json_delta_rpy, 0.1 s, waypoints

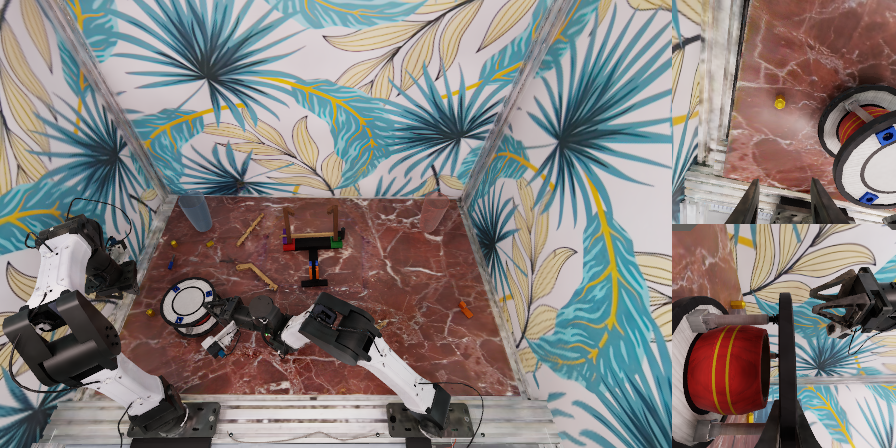R 253 268 99, 27 96 0, -1 0 100, 9. L 261 458 157, 0 0 -100, 29 -96 0, 36. Camera -110 -60 911, 63 -2 -78, 0 -100 2

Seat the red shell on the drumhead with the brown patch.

{"right": {"position": {"x": 2.0, "y": 0.0, "z": -4.3}, "rotation": {"roll": 0.1, "pitch": -0.2, "yaw": 0.4}, "grip": 0.00}, "left": {"position": {"x": 0.4, "y": 0.6, "z": -0.2}, "rotation": {"roll": 0.5, "pitch": -0.1, "yaw": -0.2}, "grip": 0.39}}
